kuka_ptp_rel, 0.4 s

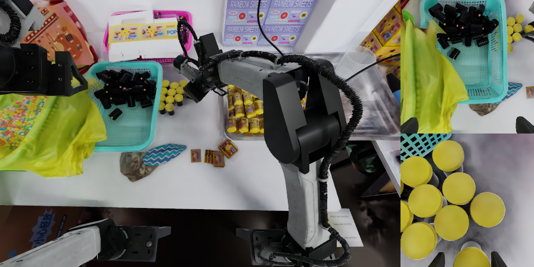R joints 25 132 102 -29 -17 -26, 481 52 38, 30 48 -82, 83 -55 -2, 46. L joints 14 78 98 -83 7 12, 281 278 305, 47 0 -88, 0 -100 0, 94. Camera 57 0 554, 44 2 -90, 2 -100 -2

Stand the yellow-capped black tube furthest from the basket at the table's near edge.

R: PTP_REL {A1 0.05, A2 0.00, A3 0.11, A4 -0.10, A5 0.02, A6 0.08}
R: GRIP(46.3)
